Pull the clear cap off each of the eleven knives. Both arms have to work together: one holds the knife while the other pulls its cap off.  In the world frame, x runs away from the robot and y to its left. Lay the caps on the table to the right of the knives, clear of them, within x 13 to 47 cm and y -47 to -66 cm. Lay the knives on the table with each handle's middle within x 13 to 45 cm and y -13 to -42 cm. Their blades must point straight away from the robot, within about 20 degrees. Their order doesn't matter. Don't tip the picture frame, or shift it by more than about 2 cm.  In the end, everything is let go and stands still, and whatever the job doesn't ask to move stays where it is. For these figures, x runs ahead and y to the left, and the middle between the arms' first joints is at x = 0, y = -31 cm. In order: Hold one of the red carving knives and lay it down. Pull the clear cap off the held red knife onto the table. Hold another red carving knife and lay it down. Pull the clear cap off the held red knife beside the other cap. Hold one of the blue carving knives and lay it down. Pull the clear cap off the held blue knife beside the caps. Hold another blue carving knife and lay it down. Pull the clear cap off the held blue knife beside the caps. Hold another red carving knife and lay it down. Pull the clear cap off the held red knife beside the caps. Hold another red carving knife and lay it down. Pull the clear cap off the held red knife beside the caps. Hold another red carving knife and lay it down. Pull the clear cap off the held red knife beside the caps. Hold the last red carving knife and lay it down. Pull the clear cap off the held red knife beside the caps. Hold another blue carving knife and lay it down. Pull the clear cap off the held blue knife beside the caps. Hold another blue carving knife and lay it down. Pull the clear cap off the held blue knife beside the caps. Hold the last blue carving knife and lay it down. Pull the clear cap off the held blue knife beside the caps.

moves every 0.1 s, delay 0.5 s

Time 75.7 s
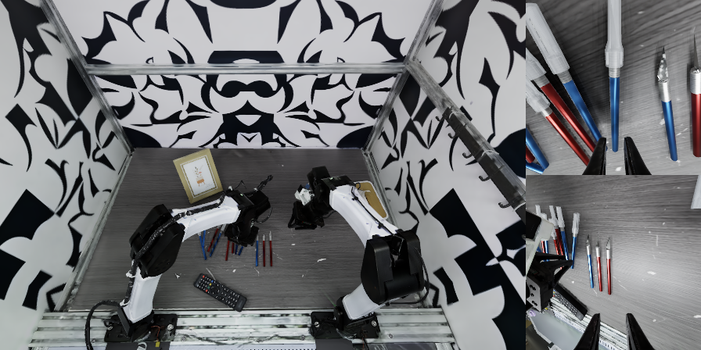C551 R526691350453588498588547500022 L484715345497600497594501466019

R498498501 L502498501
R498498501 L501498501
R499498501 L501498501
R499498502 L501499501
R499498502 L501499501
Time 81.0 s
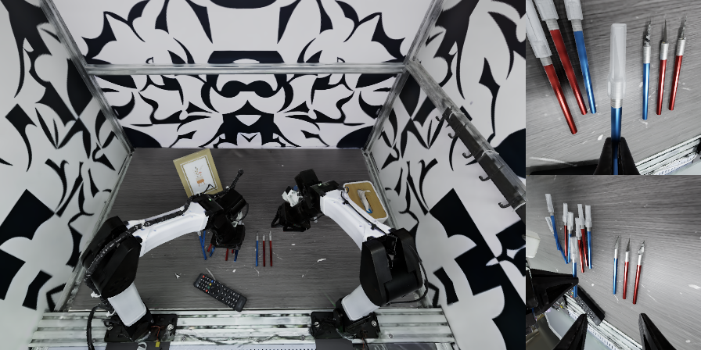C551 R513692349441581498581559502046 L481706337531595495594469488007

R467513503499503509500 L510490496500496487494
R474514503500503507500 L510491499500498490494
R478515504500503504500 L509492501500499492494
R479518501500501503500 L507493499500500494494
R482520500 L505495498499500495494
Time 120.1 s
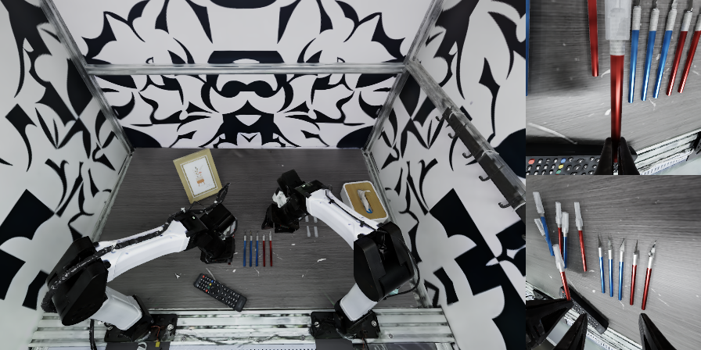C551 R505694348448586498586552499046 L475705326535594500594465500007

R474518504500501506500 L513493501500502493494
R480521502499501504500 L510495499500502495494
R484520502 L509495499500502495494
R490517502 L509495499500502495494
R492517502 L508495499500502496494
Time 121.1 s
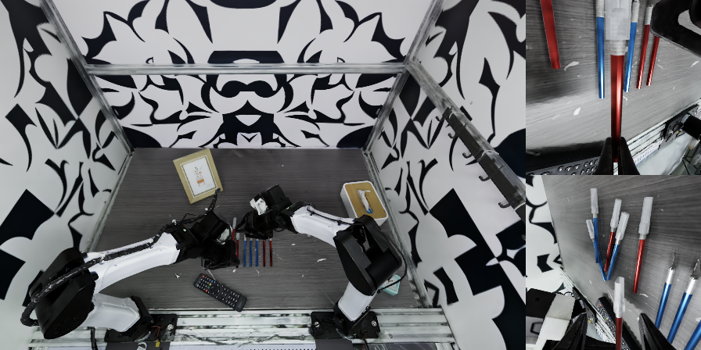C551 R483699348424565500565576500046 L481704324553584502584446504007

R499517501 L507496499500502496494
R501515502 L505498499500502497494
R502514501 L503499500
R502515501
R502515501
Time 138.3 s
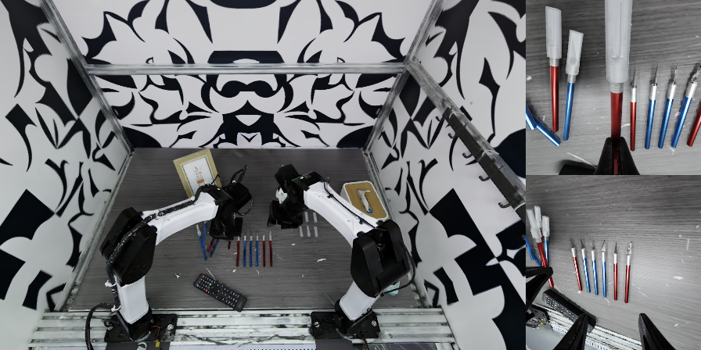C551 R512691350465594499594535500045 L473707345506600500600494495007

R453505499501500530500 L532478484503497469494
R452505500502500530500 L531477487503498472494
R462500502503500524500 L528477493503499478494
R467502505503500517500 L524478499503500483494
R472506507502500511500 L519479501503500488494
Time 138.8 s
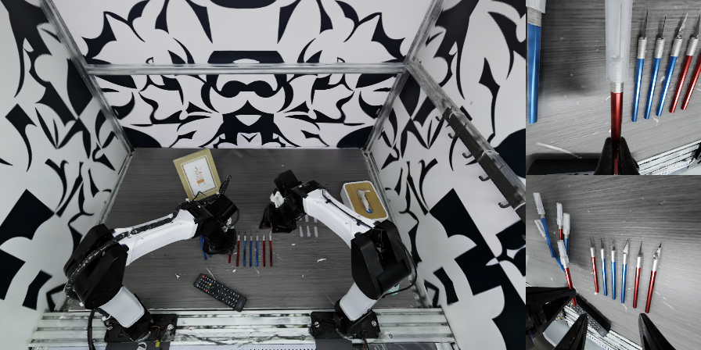C551 R503695349448586498586552498045 L475707333532595497595468501007

R475513504501500507500 L515481500502501490494
R481520501499500504500 L513483499502501492494
R486519500 L512483498502502492494
R491515501 L511484498502502493494
R493514501 L511484498502502493494
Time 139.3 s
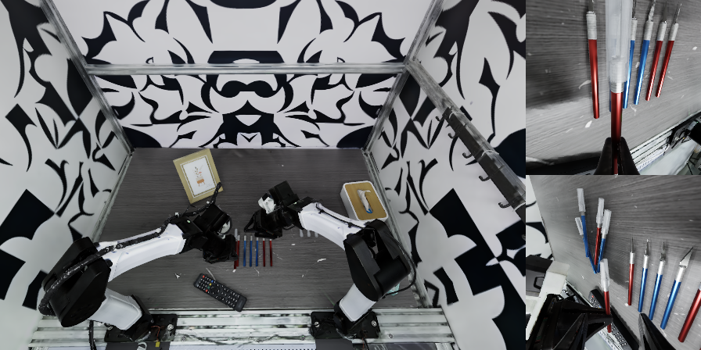C551 R490697348427569499569573499045 L480706329550587500587450504007

R494516500 L511484498502502493494
R494518499 L511484498502502493494
R494519499 L511484498502502493494
R495519499 L511484498502502493494
R498517500 L509485499502501494494
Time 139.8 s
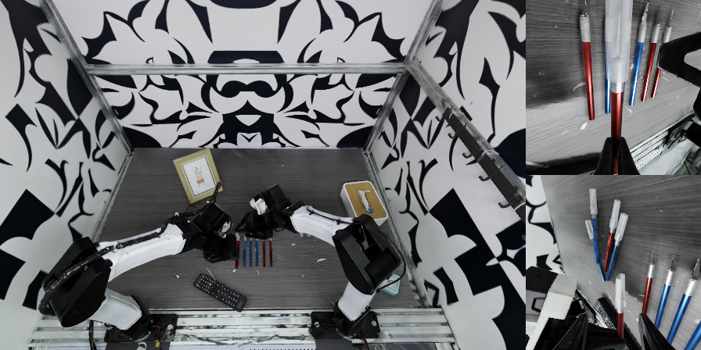C551 R483699348424565499565576500045 L481706329551586500586449504007

R500515501 L507489500501500495494
R502514501 L504494501
R502514500 L503497501
R503514500 L502498501
R503515500 L501498501
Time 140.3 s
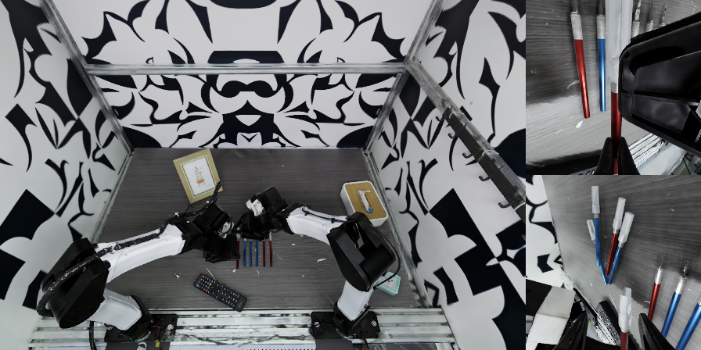C551 R479701348423564499564577500045 L482704329554584500584446503007

R503515500 L501498501
R503515500 L501498501
R503515500 L501498501
R503515499 L501498501
R503513499 L501498501
R502507500 L501498501
R501503501 L501498501
R501502501 L501498501
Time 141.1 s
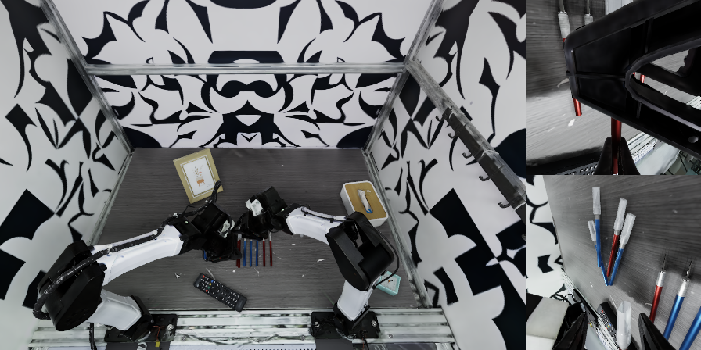C551 R479701349423564499564577500045 L483702329556583501583444503007

R501502501 L501498501
R501502500
R501502500
R501502501
R501502500
R501502500
R501502500
R501502500
R501502500
R501502500
R501502500
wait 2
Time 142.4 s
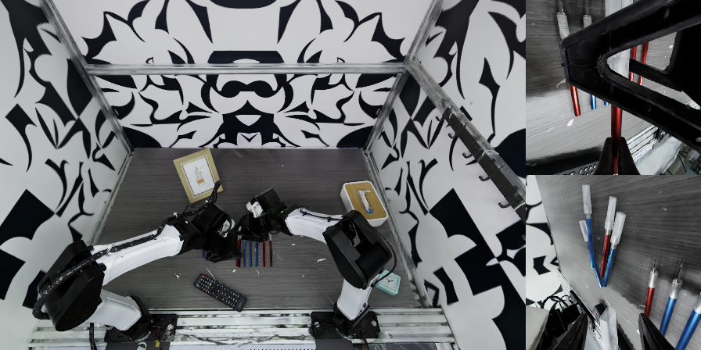C551 R479704348424565499565576499045 L483702329556583501582444503007

hold
R500500500500500500460
R500499500500500500460 L500498500
R500499500500500500475
R501500501499501499490
R502501501499501498491
R502501501499501498491
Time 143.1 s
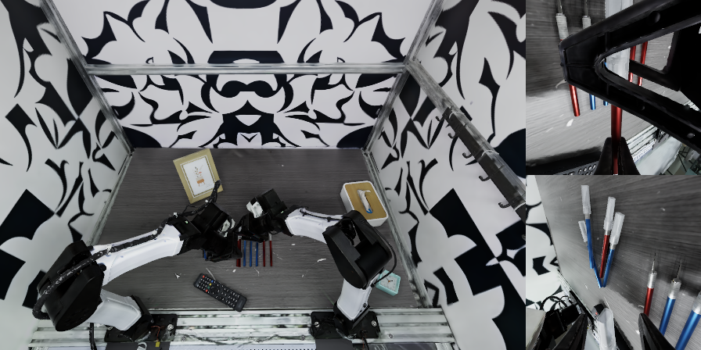C551 R480704348424565499565576499035 L483702329557582501582443503007

R502501505 L500499498
R502501508 L500499495
R502501514 L500499490
R501501520 L500499486
R502501525499502498491 L501500481
R505502531499504498491 L502501476501504499494
R520504517499503493491 L499502488501503503494
R532504503499501488491 L493507500501500508494
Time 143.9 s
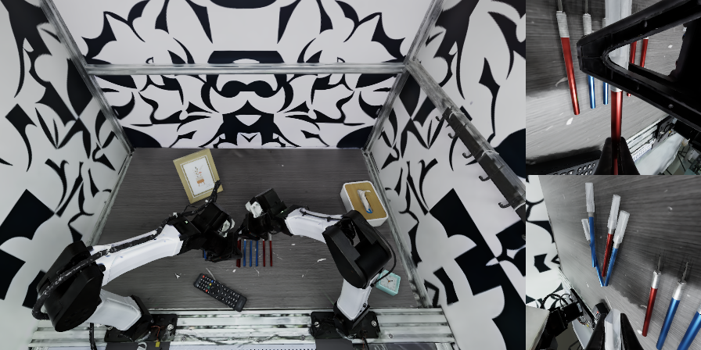C551 R479704348423564498564577501010 L483701328556583501583444504007

R531500497500500489491 L490513503499499511494
R537495495501499487491 L486515506499499515494
R541491493502499486491 L483518507498500519494
R548491491502499485491 L479520508498500522494
R537492493502499488491 L481519504498500519494
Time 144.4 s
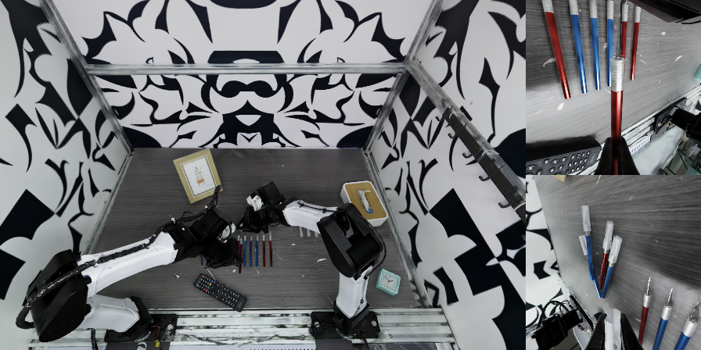C551 R481706355425566498566575499010 L484698323557582501582443501007

R539495490501498487491 L478520503498500520494
R542499487500498485491 L476520503498500521494
R550499485499499483491 L476520507498500523494
R540496488500499487491 L478519504498501519494
R541496488500499487491 L477519503498501520494
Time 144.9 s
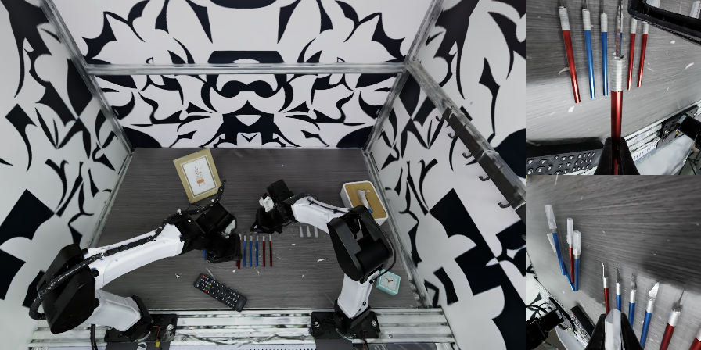C551 R494707355437578499578563498010 L483698326548588502588452502007

R543498486499498485491 L475518503498501522494
R550498485499499483491 L475518506498500524494
R540497487499499487491 L477517504498500520494
R540497486499499486491 L476522502497500520494
R543497485499498485491 L477527503497501521494
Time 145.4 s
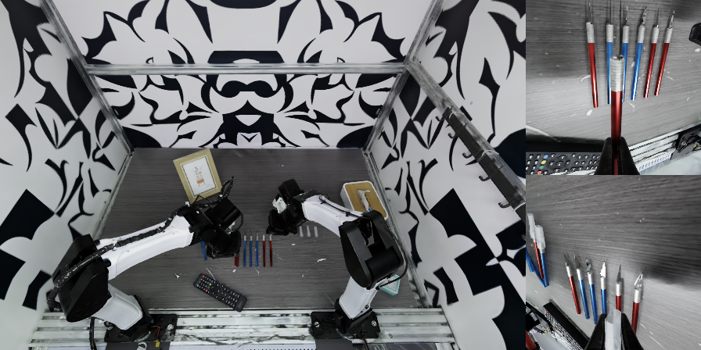C551 R508709353450587500587550499010 L480699329533594502594467502007

R550497485499499483491 L478530506497501523494
R540496486499499487490 L480526504497501519494
R540496486499499486491 L484529501498501515494
R543497485498498485491 L488534499498501511494
R549498484498499483490 L491541500498501510494
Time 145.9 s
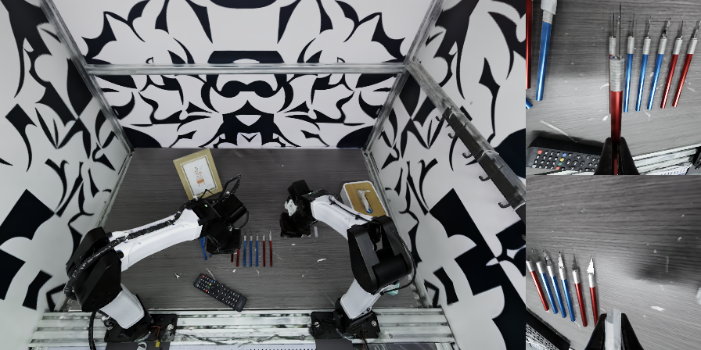C551 R522710350465594500594535500010 L477701333518598503598482503007

R540496486498499487491 L491538499498501509494
R534501485498499488491 L490533497498501509494
R529504487499498490491 L489526497498501508494
R529506487499499490491 L488524496498501508494
R526504492500499491491 L486525495497501509494
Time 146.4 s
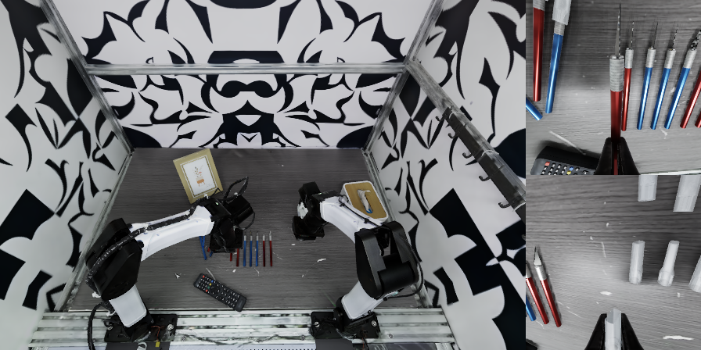C551 R536711348481598500598519500010 L476707336508600502600492503007

R521501496501499493491 L485525494497501509494
R515498497501500495490 L484523493496501509494
R510500497501500497491 L484522492496501509494
R507501497 L483520492496501509494
R505503497 L483520492496501509494
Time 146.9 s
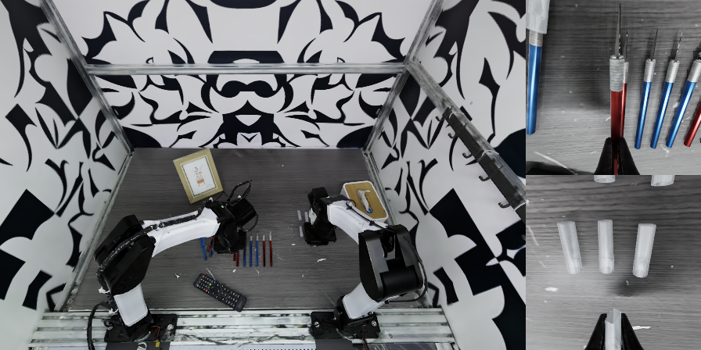C551 R548715344494600498600506500010 L478713337508600503600492503007

R505504497 L483520492496501509494
R504505497 L483520492496501509494
R504505496 L483520491496500509494
R504503496 L483520491496500509494
R504501496 L483520491496500509494
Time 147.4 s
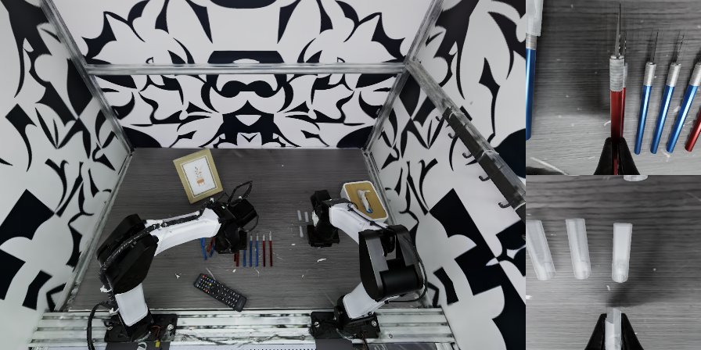C551 R552717344498600499600502501010 L478714338508600503600492502007

R504500495 L483519491496500509494
R505500495497501498491 L483519491496500509494
R505500494497501498490 L485516493497501509494
R505499494497501498491 L487512494498501507494
R504499494 L487511495498500507494
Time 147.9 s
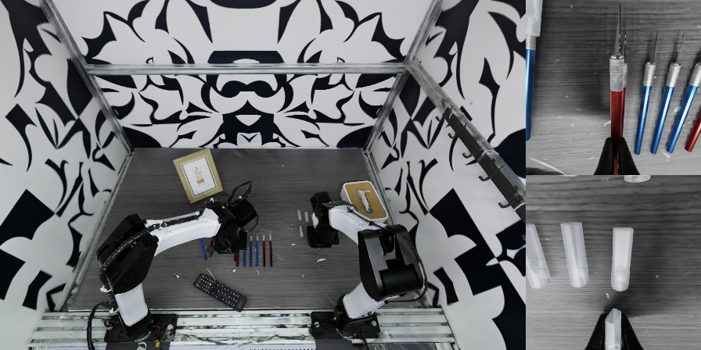C551 R552719345498600501600502502010 L478714338508600503600492502007

R504499494 L488511494498500507494
R504499494 L488511494498501507494
R504499494 L488511494497501506494
R504499494 L488511494497500506494
R503499494 L488511494497500506494
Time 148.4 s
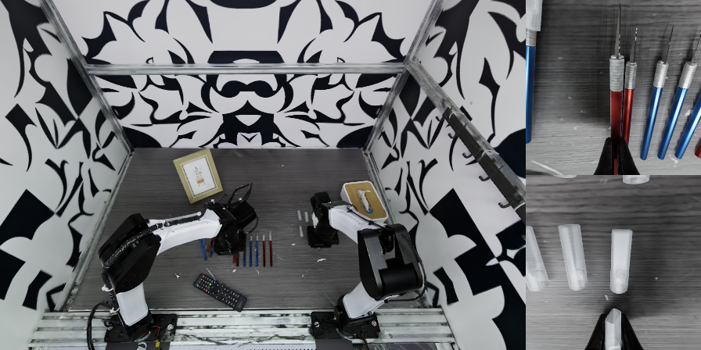C551 R552719345499600501600501502010 L477716337506600502600494502007

R503499495 L488511494497500506494
R502499496 L488511494497500506494
R501498497 L488511494497500506494
R501499498 L489510494498500506494
R501499498 L491507496498501505494
R501498498 L495503498499501503494
R501499498 L497501499
R501499498
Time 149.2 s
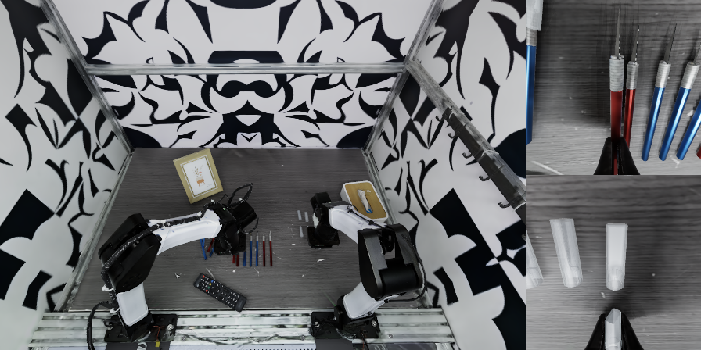C551 R552719344500600500600500501010 L476717337505600502600495502007

R501499498 L498500500
R501498498 L498500500
R501499498
R501499499
hold
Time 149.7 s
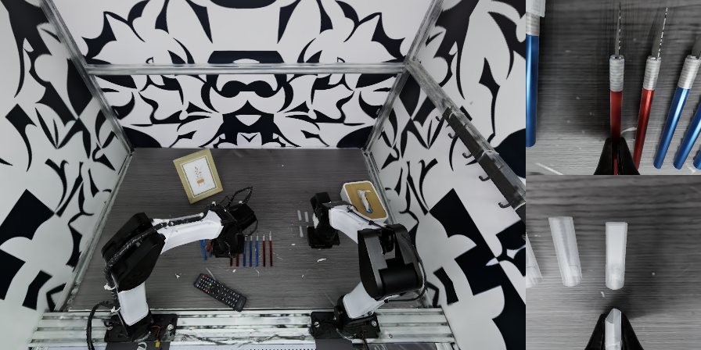C551 R552719344500600500600500501010 L474719336501600500600499502007

hold
hold
hold
hold
hold
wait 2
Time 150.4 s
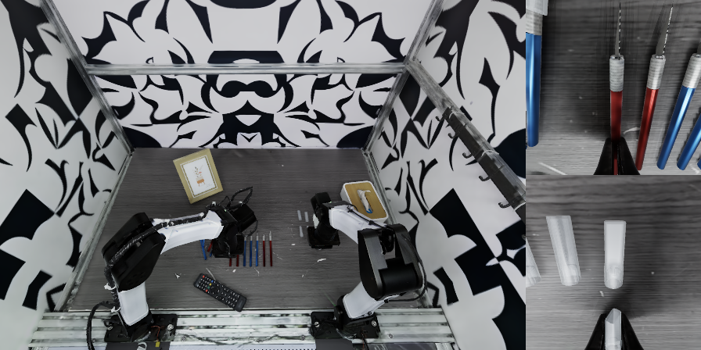C551 R553719343500600499600500501010 L474719335500600500600500501007

hold
R499498501
R499499501501500500514 L501499501501499500514
R499499502501500500514 L501499501501499500510
R499499502501500500512 L501499501500499500508
R499499502
R499499502
R499499502
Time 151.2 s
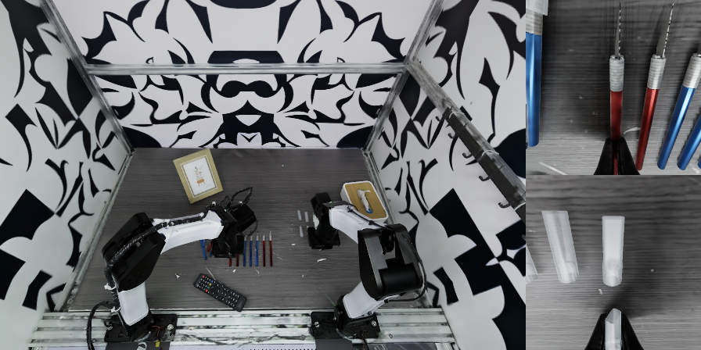C551 R553719343500600498600500501011 L474719335500600500600500501007

R499488502 L501487500
R499476502 L501476500
R488460504501500503500 L491462507501504499500
R478449504501500506500 L481452513501508499500
R466456502500500509500 L469460519501513499500
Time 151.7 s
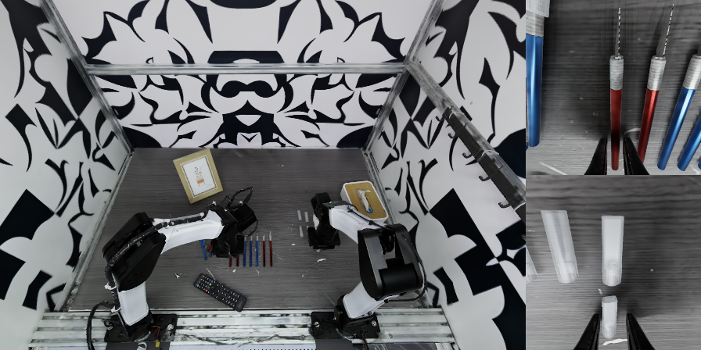C551 R553719343500600498600500501023 L474719336499600500600501501017

R458468497498500511500 L462472524501516499500
R457480494496500512500 L461487523500519500500
R455482496496501513500 L466500519500520500500
R454483500497501514500 L472506517501520499500
R454485502497501513500 L476512515501518499500
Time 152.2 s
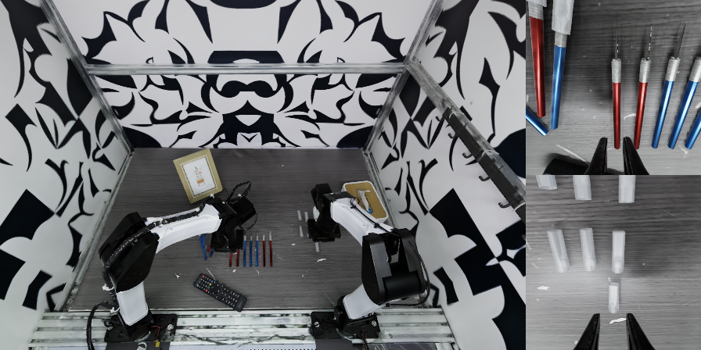C551 R550708347498600502600502501023 L472710339499600500600501498017

R454486502497501513500 L485514510501513499500
R457486502497501513500 L494514507502509498500
R461487502497501512500 L500514503502506498500
R466489502498501510500 L501514501501504499500
R475493500498501508500 L501511501
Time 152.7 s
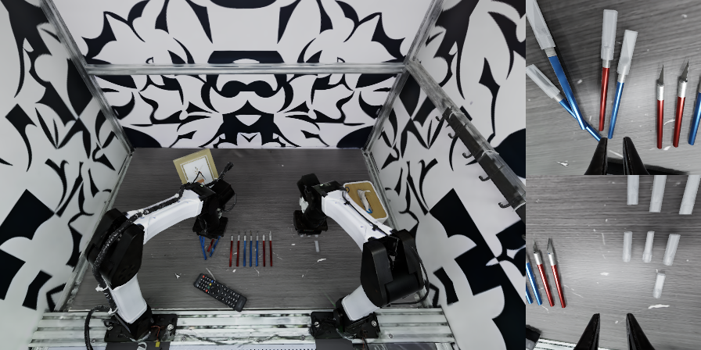C551 R535699348486599502599514502023 L458708348499600499598501482017

R478494500498501507500 L501508501
R480494501498500506500 L500505500
R480494503499500506500 L500504500
R481495502499499506500 L500504499
R483496500499499506500 L499504499
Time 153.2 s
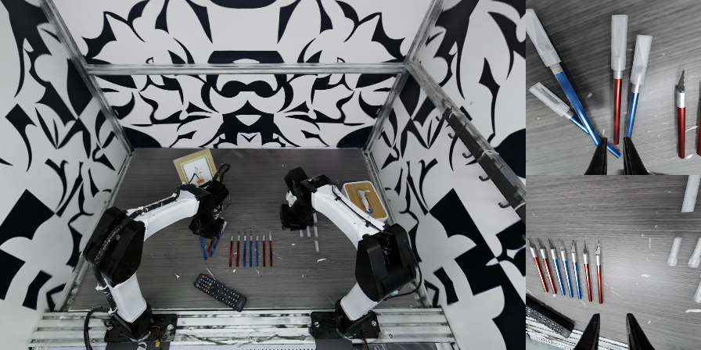C551 R521694350474597501597526501023 L455711350499600499596501473017

R483495501500499505500 L499504499
R482495501500499505500 L500504499
R484496502500499505500 L499504499
R487497501499499504500 L499504499
R490498501499499504500 L499504499
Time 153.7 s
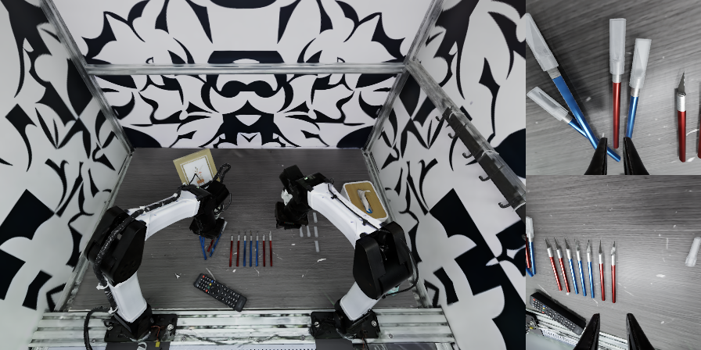C551 R517692350470595500595530500023 L455712350499600500596500472017

R491498501500499504500 L499504499
R491499501500499503500 L499504499
R492499500500499503500 L500504499
R492499501500499503500
R492499500500498503500
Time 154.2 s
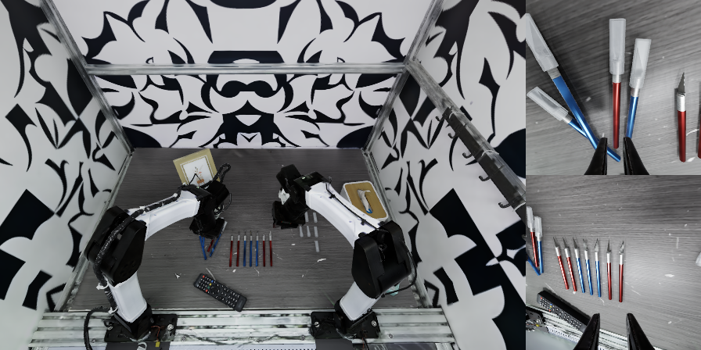C551 R514691350468595499595532499023 L455712350500600500596500472017

R492499501500498503500
R492499500500498503500
R492499500500499503500
R492499501500499503500
R492499501500498503500
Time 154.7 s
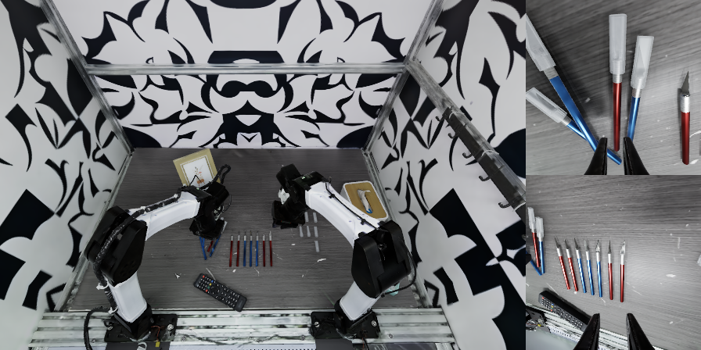C551 R514691350468595499595532499023 L455713350500600500596500472017

R492499501500498503500
R492499501500498503500
R492499501500499503500
R492499501500499503500
R492499501500498503500
R492499501500498503500
R492499501500498503500
R492499501500499503500
R492499501500499503500
R492499501500499503500
R492498501500498503500
R492499501500498503500
R493499501
R494499500
R494499500
R494499501 L499502501
R494499501 L498505501
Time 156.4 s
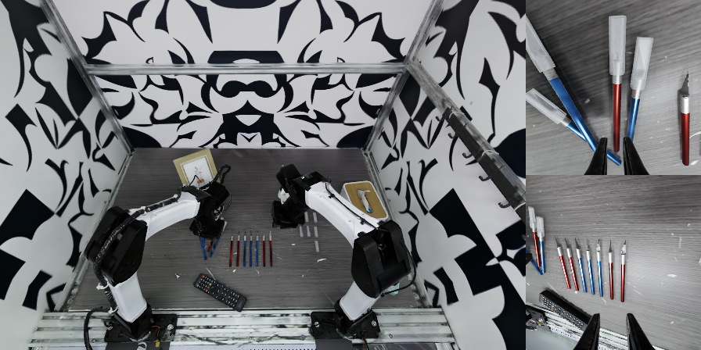C551 R514691350467594499594533499023 L455713350500600500596500472017

R494499501 L497507501
R494499501 L498508501
R494499501 L499509502
R495499501 L500509502
R496499501 L501510502
R498499501 L500511502
L500510502
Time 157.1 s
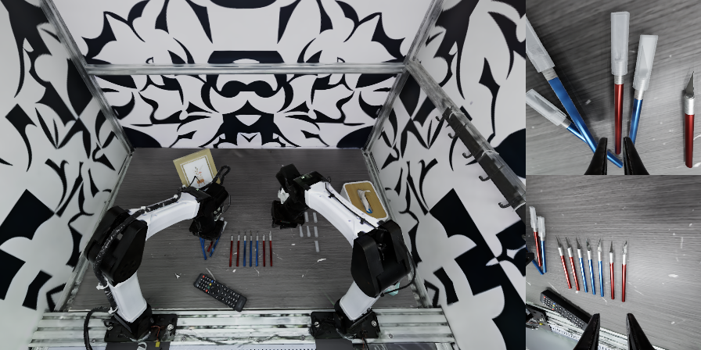C551 R513691350467594498594533499023 L455714350500600500596500472017

L500510501
L500510502
L500510502
L500510502
L500511501
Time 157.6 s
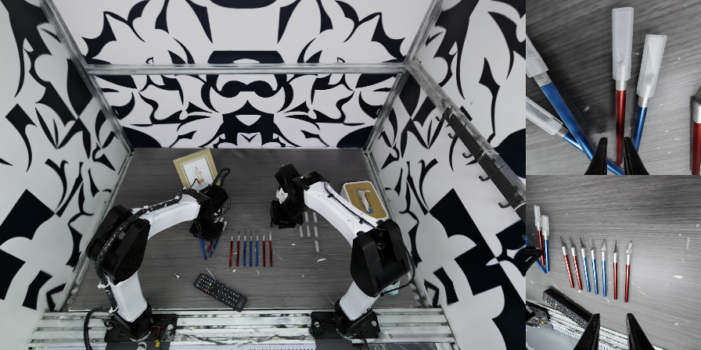C551 R512691350465594498594535499023 L454717350500600500596500472017

L500511501
L500500500
hold
L500499500
hold
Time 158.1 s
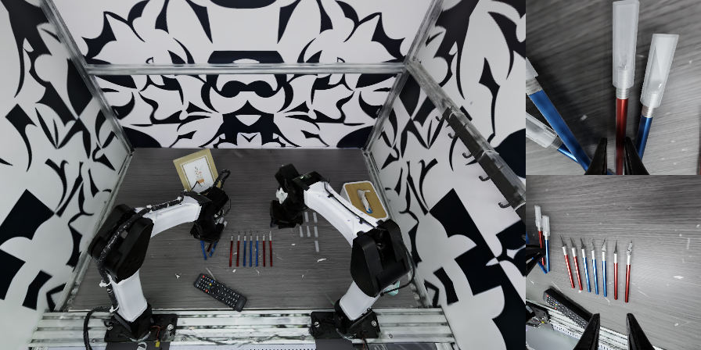C551 R512691350465594498594535499023 L454720350500600500596500472017

R500500500500500500523 L500499501500500500483
R500500500500500500523 L501499501500500500483
R500500500500500500513 L500499501500500500494
L500499501500500500494
L500500501500500500494
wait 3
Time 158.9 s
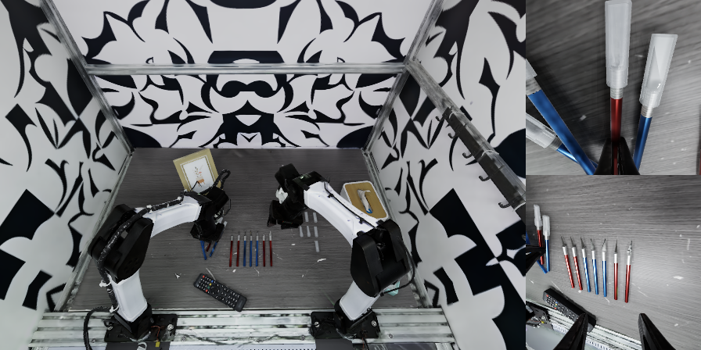C551 R512691350465594498594535500045 L454720350500600500596500472007

L501490501
L501480501
L503466499500499498494
L506454498500498496494
L507449497500498495494
L518458488499494489494
L527472478496491484494
R494501500500500504500 L534483470494489479494
R487503499500500508500 L540489467493488476494
R477506498500501515500 L545489470495487474494
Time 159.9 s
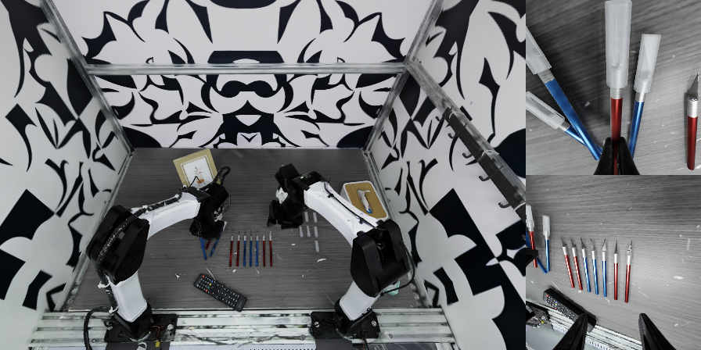C551 R512691350465594498594535500046 L455713350500600499596500471007

R470510494499501520500 L548487474497486472494
R464509493499501525500 L550485477499485471494
R459503495500501528500 L551483479500485470494
R454500498502501531500 L548483484501487472494
R452499500503501531500 L543482489501488475494
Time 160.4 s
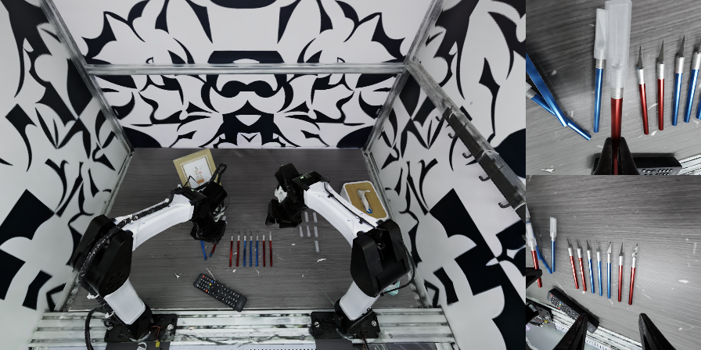C551 R510691351461592499592539501046 L463707342518598494597481482007

R462495501503501524500 L533482497502491481494
R467497504503501517500 L524483502502494486494
R472501505503502512500 L517484505502496490494
R476510502501502507500 L513486504502498492494
R482516499498502504500 L510488501502499494494
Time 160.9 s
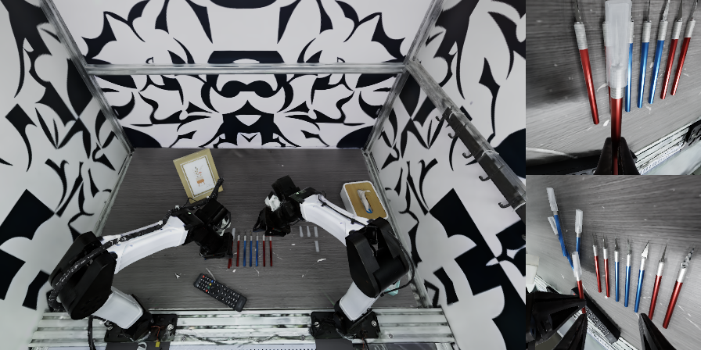C551 R497698348438579496579562498046 L476707330544590496590456497007

R486514500498502503500 L509488501502500494494
R491510501499502502500 L508489500502501495494
R494509500 L508489500502501495494
R495510499 L507489500502501495494
R495512498 L507489500502501495494
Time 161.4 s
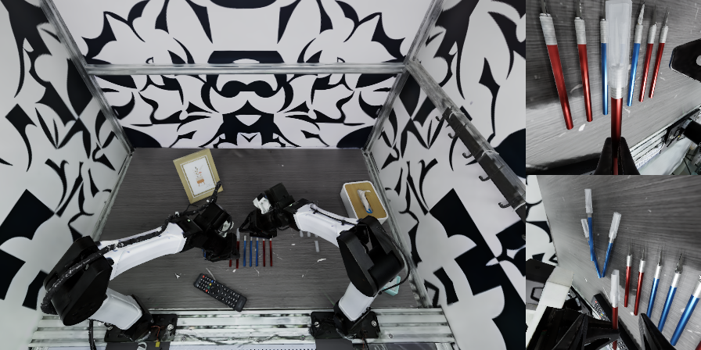C551 R486699348426567499567574501046 L481705330553585500585447503007

R495513498 L508489500502501495494
R495513499 L507489500502501495494
R497512499 L507489500502501495494
R500510500 L507489500502501495494
R501508500 L507489500502501495494
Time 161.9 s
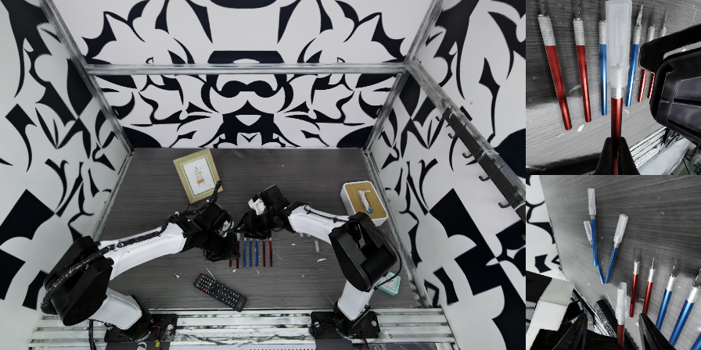C551 R481701349424565499565576501046 L481705330553585500585447504007

R502507500 L507489500502501495494
R503507500 L507490500502500496494
R503508499 L505493500502500497494
R503508499 L503497500
R503508499
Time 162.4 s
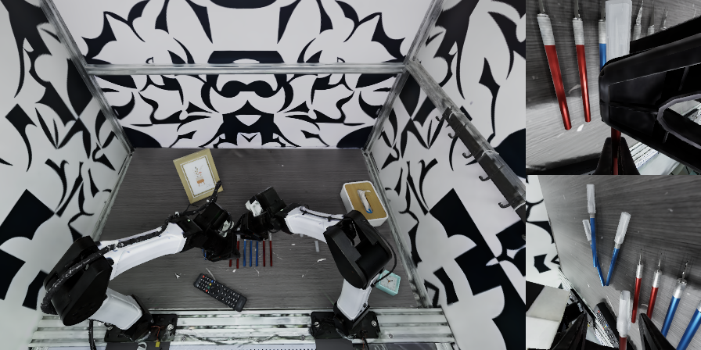C551 R479703348424565498565576501046 L482705330553585500585447503007

R503508499
R503508499
R503507499
R502505499
R501502500
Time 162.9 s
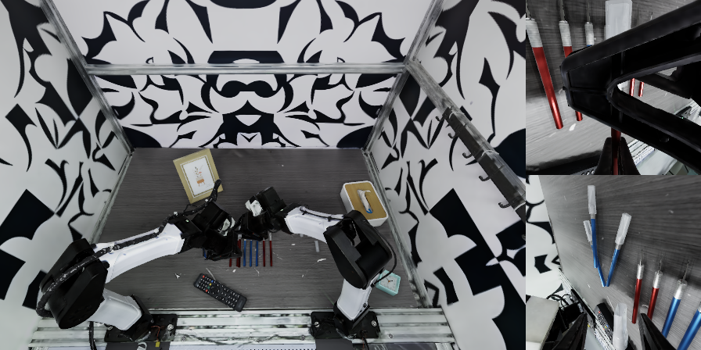C551 R479703349424564498564576501046 L483703330556583501583444502007

hold
hold
R500501500500500500460
R500501500500500500460
R500501500500500500474
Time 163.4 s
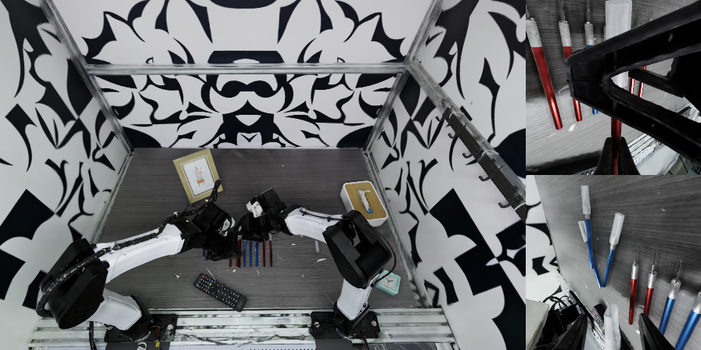C551 R480704348424565499565576499046 L483703330556583501582443502007

R500501501499501500490
R500501501499501500490
R501501501499501500490
R501501504 L500500498
R500501508 L501500495
